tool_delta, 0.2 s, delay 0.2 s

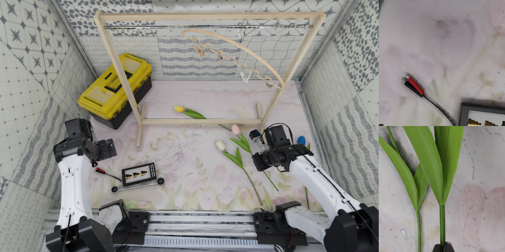R 266 830 322, -17 94 29, 90 3 42, 3. L -355 761 325, -14 93 35, 94 0 35, 92. Camera 921, -1 86 51, 100 1 0

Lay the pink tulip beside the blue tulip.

R466557498476513558497 L500500500500500500500
